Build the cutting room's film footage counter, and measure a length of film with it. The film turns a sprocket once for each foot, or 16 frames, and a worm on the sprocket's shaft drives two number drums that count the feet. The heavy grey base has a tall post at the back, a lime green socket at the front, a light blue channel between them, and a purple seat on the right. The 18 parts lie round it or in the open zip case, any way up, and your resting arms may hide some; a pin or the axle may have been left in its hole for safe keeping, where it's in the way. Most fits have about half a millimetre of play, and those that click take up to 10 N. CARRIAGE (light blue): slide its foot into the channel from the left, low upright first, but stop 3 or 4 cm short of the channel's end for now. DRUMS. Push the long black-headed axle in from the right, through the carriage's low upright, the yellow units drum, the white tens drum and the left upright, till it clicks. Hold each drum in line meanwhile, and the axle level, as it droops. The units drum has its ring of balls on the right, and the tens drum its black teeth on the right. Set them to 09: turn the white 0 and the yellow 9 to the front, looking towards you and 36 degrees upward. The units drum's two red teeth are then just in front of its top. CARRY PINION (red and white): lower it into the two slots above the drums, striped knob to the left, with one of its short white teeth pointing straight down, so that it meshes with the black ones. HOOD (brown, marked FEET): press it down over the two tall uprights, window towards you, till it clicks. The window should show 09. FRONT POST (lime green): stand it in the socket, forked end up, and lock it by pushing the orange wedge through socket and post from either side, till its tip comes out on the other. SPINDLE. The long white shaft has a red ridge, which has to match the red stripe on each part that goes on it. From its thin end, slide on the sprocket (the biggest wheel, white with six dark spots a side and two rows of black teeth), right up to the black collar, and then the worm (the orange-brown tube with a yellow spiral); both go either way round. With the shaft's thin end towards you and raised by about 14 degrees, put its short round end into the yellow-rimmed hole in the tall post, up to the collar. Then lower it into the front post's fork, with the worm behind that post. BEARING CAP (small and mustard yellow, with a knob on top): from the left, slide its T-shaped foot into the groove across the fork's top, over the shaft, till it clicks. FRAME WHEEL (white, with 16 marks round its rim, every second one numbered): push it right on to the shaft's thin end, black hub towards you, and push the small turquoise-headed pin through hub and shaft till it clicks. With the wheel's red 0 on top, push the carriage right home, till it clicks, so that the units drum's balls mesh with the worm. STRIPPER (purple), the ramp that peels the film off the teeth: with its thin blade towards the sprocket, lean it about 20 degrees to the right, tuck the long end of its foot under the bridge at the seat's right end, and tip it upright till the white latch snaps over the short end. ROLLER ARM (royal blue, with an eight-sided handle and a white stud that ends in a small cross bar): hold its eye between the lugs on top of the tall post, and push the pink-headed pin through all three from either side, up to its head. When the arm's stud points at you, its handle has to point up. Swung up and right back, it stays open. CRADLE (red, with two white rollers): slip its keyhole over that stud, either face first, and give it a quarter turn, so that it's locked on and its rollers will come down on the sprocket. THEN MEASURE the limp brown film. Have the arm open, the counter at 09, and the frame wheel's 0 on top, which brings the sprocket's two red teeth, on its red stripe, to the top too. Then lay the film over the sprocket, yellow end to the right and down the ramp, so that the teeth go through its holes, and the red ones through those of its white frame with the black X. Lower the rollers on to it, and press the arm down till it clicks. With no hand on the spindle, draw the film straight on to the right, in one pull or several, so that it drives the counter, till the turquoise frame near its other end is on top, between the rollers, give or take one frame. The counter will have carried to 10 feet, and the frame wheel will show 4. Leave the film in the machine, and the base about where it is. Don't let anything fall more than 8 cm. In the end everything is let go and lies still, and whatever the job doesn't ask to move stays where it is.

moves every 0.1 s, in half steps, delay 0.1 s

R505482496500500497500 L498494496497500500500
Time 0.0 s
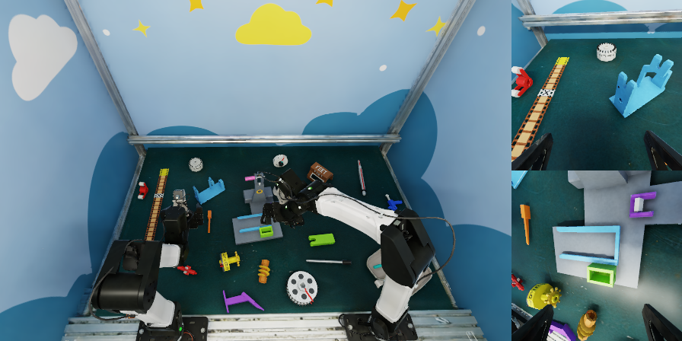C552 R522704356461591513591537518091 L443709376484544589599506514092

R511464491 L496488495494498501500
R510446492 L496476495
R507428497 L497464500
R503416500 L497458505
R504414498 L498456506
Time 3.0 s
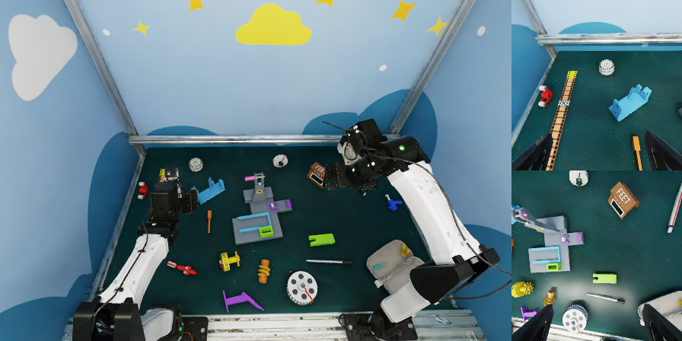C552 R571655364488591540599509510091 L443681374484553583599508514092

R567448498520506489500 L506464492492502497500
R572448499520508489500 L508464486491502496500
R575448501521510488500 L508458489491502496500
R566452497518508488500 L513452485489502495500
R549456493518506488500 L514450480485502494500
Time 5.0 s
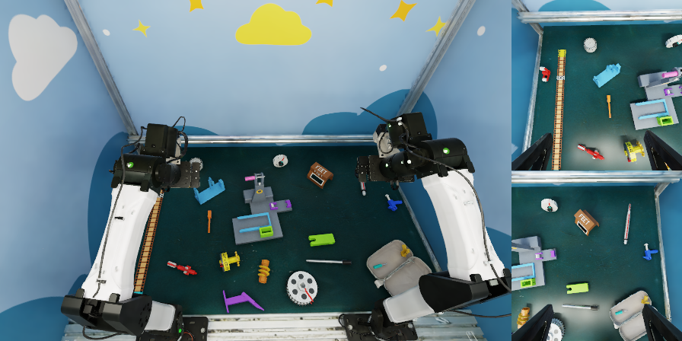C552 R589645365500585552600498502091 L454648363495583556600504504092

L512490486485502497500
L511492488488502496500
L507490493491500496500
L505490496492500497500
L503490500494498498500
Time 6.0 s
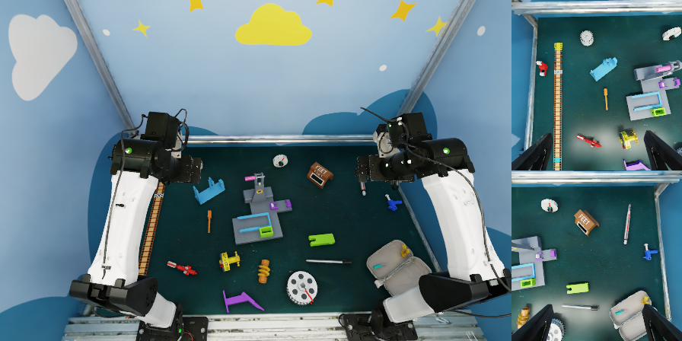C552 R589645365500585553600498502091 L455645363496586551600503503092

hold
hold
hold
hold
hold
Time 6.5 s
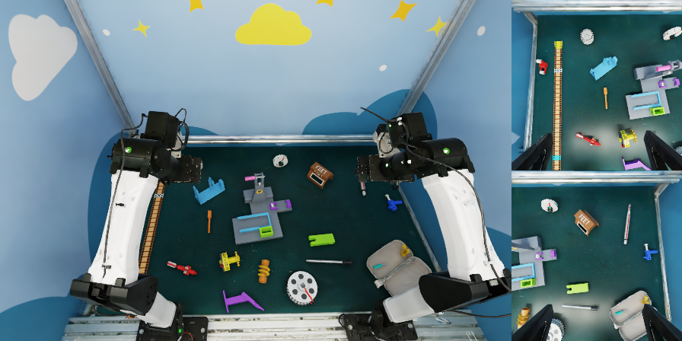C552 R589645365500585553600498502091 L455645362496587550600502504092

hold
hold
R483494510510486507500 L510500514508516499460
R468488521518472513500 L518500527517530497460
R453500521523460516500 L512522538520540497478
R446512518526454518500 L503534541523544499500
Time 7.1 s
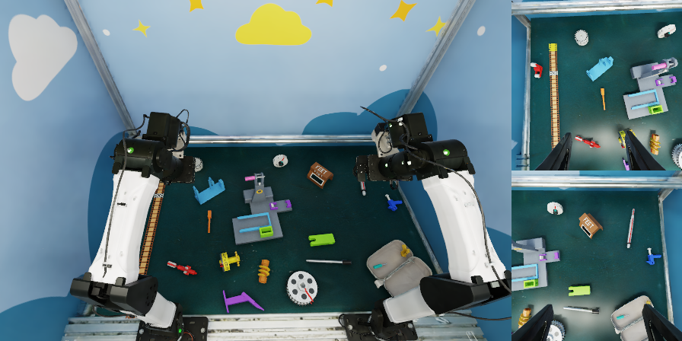C552 R586644366493582557600502509091 L457648364503586551600500494052

R439528513525452517500 L492544546526542498500
R431532515526450518500 L491548550527544500500
R427532517527452517500 L492550553527544500500
R425534516527452517500 L492552553527542500500
R441518515524462514500 L496530544527534500500
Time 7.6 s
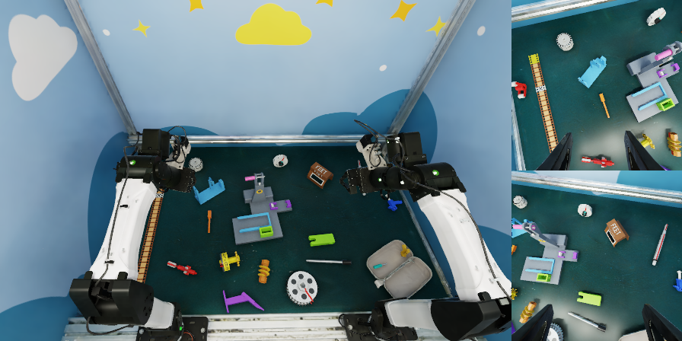C552 R577655366472575559594509533091 L454664370516584552596499473051

R439516513522464513500 L496530544527534500500
R436516511522464513500 L495536545527536500500
R441522505519466511500 L491540540523532499500
R440524502518466513500 L490554539520532499500
R442524503521466512500 L492562543519534501500
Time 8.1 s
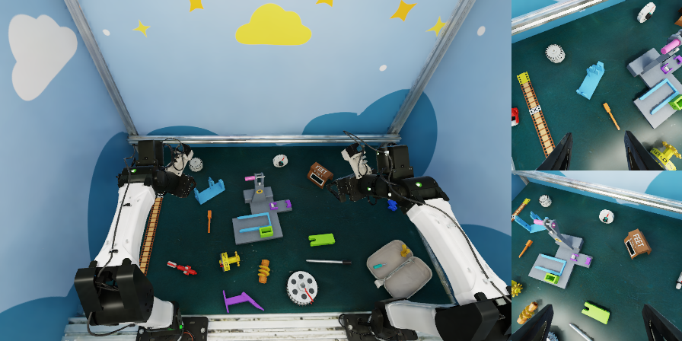C552 R569661368458569559586511549091 L453673376526579555591500458051

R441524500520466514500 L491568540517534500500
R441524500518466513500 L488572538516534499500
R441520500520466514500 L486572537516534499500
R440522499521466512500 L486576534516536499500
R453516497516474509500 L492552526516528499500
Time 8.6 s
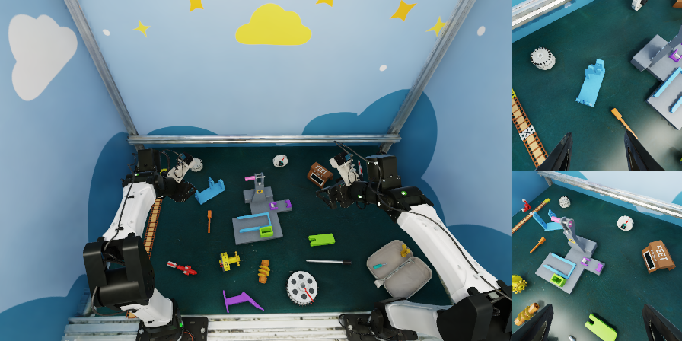C552 R560669368445562556577512563091 L450690382536578552582501443051

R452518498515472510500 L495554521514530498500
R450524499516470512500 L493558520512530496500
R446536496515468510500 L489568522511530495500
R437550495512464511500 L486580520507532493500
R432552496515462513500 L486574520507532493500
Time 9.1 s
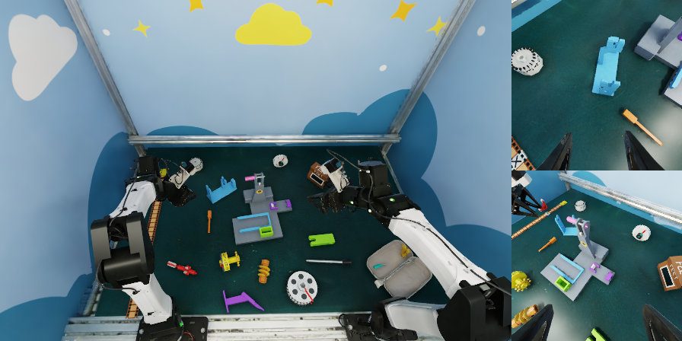C552 R553674368435555552567511573091 L448704385544577547573500431051

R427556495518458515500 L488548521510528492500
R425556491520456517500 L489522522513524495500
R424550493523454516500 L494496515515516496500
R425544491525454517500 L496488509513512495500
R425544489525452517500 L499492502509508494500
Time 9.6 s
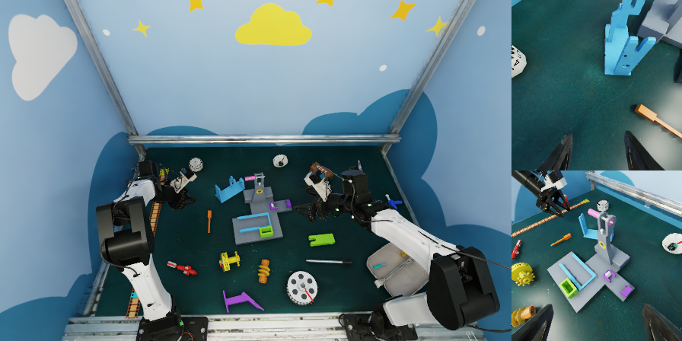C552 R542687368421547540549509586091 L446712388550575542564500424051

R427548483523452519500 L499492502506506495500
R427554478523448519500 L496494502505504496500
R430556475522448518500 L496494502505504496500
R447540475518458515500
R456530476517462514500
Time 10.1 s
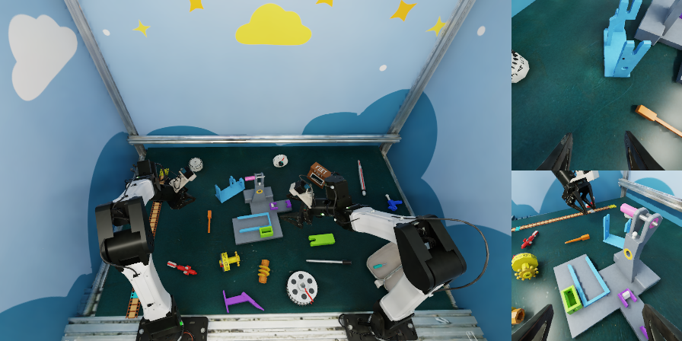C552 R530700367410539522526505596091 L446711388552573543563501422051

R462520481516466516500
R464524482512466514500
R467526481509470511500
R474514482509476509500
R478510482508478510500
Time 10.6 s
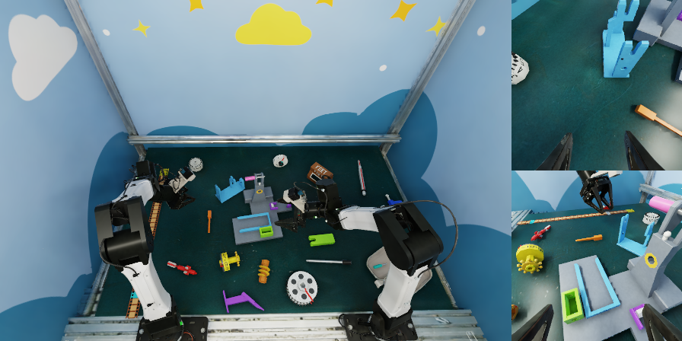C552 R525705366406533512513501599091 L446711388553573543562501422051

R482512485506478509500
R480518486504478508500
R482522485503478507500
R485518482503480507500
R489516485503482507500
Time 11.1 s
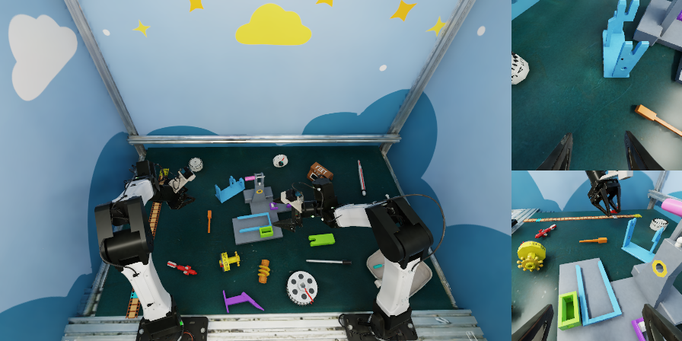C552 R523707367405530506506498600091 L446711388553573543562501422051

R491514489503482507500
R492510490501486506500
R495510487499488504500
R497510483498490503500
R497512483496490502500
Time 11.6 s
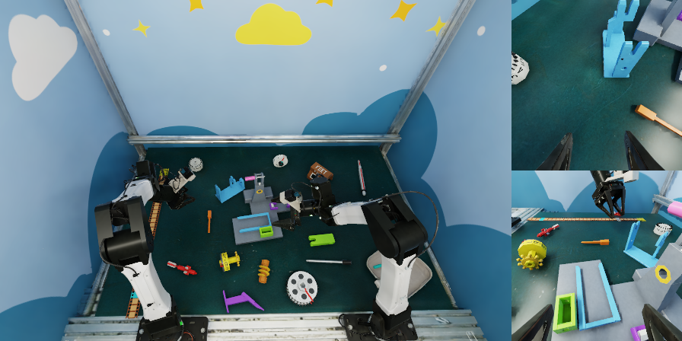C552 R522707367404528503502495600091 L446711388553573543562501422051

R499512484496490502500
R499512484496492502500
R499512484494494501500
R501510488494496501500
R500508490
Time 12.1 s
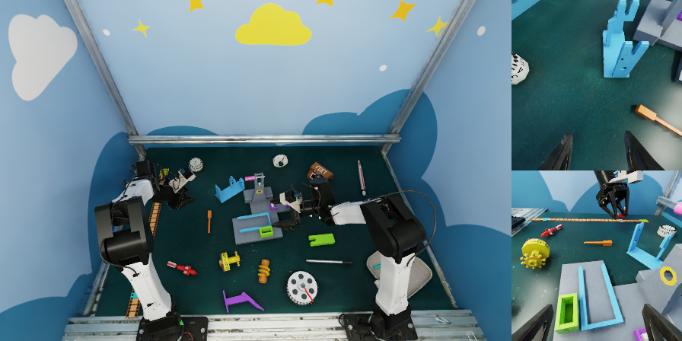C552 R522707366404527500499496600091 L446711388553573543562501422051

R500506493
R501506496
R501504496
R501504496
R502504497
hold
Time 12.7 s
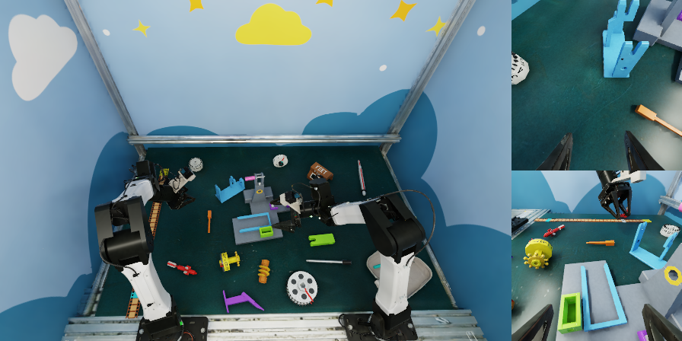C552 R522708366404527499498497600091 L446711388553573543562501422051

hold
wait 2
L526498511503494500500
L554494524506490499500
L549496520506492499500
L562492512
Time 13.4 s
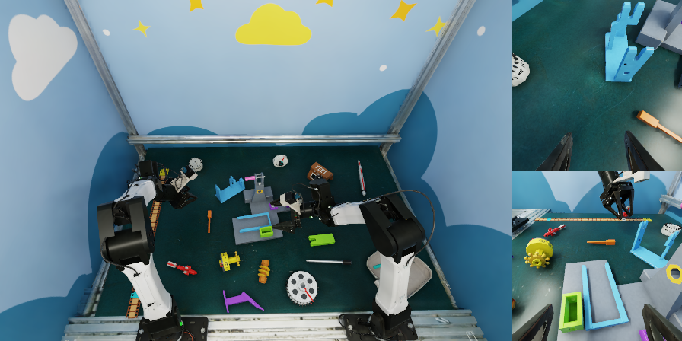C552 R522708365404527499498497600091 L451712390553573544564500423051

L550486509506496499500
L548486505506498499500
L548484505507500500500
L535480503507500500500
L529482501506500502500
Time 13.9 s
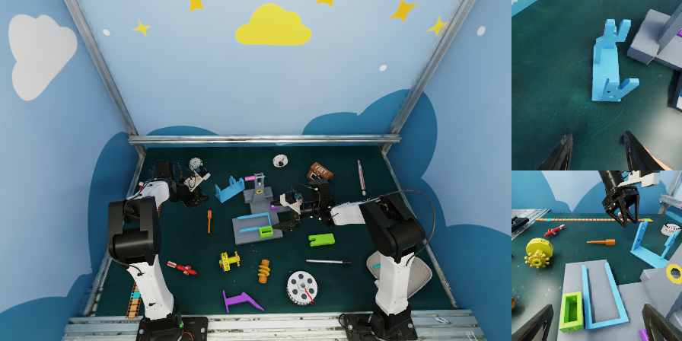C552 R522708365404527499498497600091 L460713391554572543563499423051

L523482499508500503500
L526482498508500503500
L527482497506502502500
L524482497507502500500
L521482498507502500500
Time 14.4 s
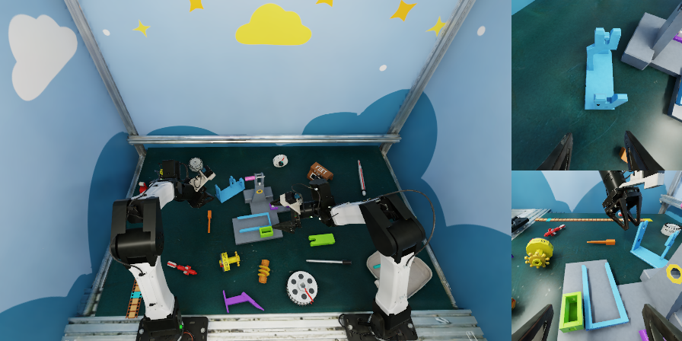C552 R522708365404527499498497600091 L464713391554572543563499422051

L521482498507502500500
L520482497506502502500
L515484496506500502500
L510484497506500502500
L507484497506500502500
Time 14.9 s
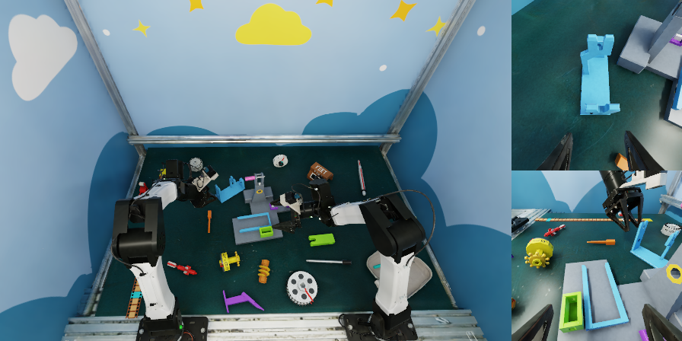C552 R522708365404527499498497600091 L466713391555572542562499422051

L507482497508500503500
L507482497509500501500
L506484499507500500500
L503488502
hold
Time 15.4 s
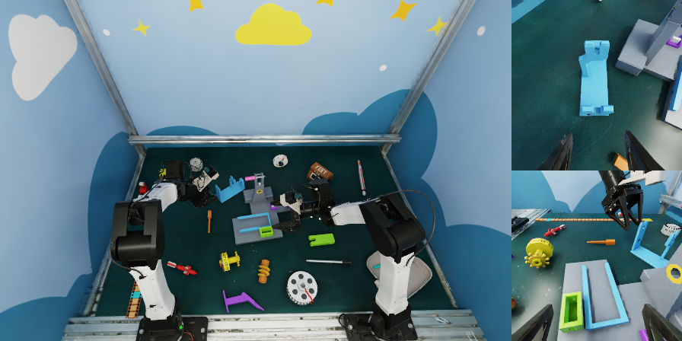C552 R522708365404527499498497600091 L467711391554571545562502422051

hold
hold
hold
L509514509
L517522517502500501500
